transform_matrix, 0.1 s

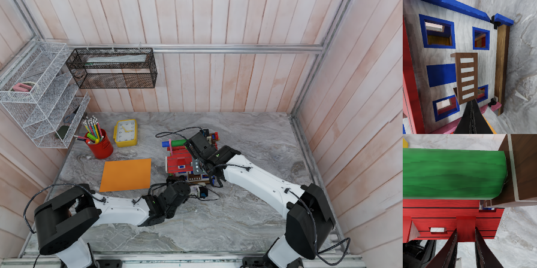R 318 -85 176, 58 6 -82, 10 -100 0, 26. L 300 8 89, 86 -20 -46, -48 -2 -88, 2. Camera -124 -62 877, 64 -1 -77, -1 -100 0
right matrix: 0.812 0.099 0.576 0.318 0.082 -0.995 0.056 -0.085 0.578 0.002 -0.816 0.176; gripper: 0.026
left matrix: -0.165 -0.476 0.864 0.300 -0.980 -0.020 -0.199 0.008 0.112 -0.879 -0.463 0.089; gripper: 0.002

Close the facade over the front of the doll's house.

right matrix: 0.787 0.099 0.609 0.316 0.078 -0.995 0.060 -0.085 0.612 0.000 -0.791 0.174; gripper: 0.015
left gripper: 0.001
